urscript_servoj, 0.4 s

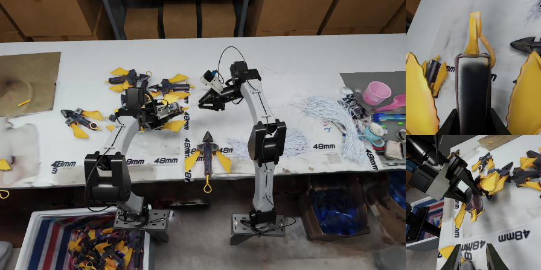R joints 12 127 123 -76 -64 -57, 409 13 231, -11 90 -43, 94 -4 -33, 30. L joints 2 88 65 -29 33 69, 394 150 168, 53 -53 -66, -85 -32 -42, 35. Camera -154 -6 969, 49 1 -87, 4 -100 1
servoj([0.2124, 2.2107, 2.1548, -1.3317, -1.1203, -0.9931]) # right
rq_move(172) # right
servoj([0.0263, 1.5313, 1.1279, -0.5045, 0.5700, 1.2070]) # left
rq_move(159) # left

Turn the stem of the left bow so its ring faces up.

servoj([0.2599, 2.1820, 2.0663, -1.1875, -1.1091, -1.1492]) # right
rq_move(255) # left
